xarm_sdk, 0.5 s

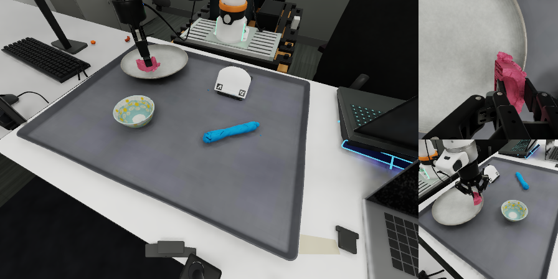R 510 -102 101, 5 10 -99, 70 71 11, 26. Camera 900 302 416, -51 -23 -83, -43 90 2
arm.set_servo_cartesian([510.3, -102.3, 101.0, 173.9, -2.3, 135.6])
arm.set_gripper_position(255)

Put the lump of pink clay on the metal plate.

arm.set_servo_cartesian([480.3, -97.7, 73.6, 171.9, -2.9, 130.4])
arm.set_gripper_position(77)
